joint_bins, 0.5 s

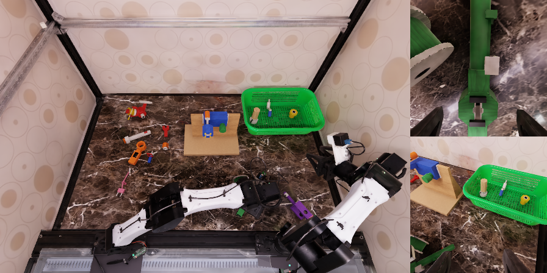R joints -47 68 65 -67 -61 -66, 253 -394 262, 80 40 -45, 43 -90 -2, 53. L joints -77 135 115 -59 -8 -41, 146 -182 40, 19 -16 -97, -56 -82 2, 77. Camera -89 -15 912, 53 0 -85, 0 -100 0

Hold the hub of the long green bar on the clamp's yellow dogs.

128 128 128 128 128 128 152 127 130 128 130 128 126 215
